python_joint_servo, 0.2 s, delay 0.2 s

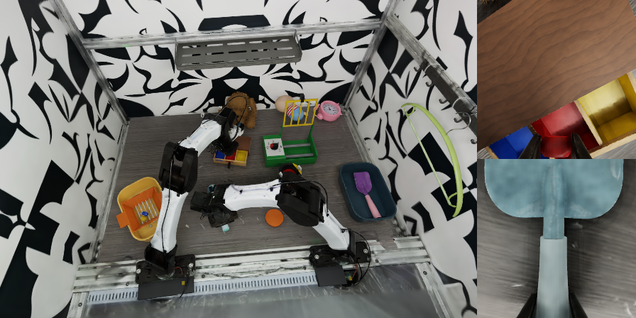R joints 71 127 93 -51 8 54, 162 103 16, 14 4 -99, 28 -96 0, 23. L joints -30 136 117 -58 4 16, 453 62 53, 16 -16 -97, -68 -73 0, 23. Camera -181 50 940, 56 -3 -83, -8 -100 -2
right.servo_j([1.237, 2.211, 1.628, -0.893, 0.132, 0.948])
right.gripper.move(0.023)
left.servo_j([-0.518, 2.375, 2.035, -1.008, 0.063, 0.274])
left.gripper.move(0.023)

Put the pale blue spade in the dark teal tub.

right.servo_j([1.238, 2.209, 1.629, -0.899, 0.131, 0.950])
right.gripper.move(0.000)
left.servo_j([-0.525, 2.363, 2.032, -1.007, 0.055, 0.258])
left.gripper.move(0.038)
